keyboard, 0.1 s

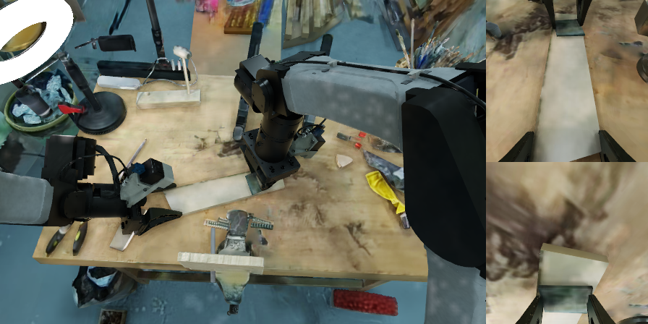R 46 546 278, -13 99 -11, 45 -4 -89, 41. L -121 556 231, 82 52 22, 27 -2 -96, 58. Camera 570, 2 87 50, 100 -2 0

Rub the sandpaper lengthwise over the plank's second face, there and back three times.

R> a4 r1 s1 x8 L> x9
